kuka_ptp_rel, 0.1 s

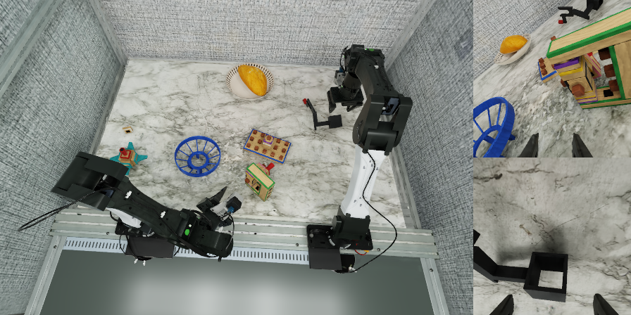R joints -4 132 119 -75 3 -9, 456 -338 89, 4 -6 -100, 10 -99 7, 63. L joints -105 79 22 -1 -72 -28, 96 52 102, 88 -41 -26, -48 -73 -48, 27. Camera -173 11 865, 46 3 -89, 6 -100 0

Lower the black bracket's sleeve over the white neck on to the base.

R: PTP_REL {A1 0.42, A2 -0.72, A3 -2.82, A4 2.72, A5 0.98, A6 0.42}
R: GRIP(63.4)
L: GRIP(27.5)
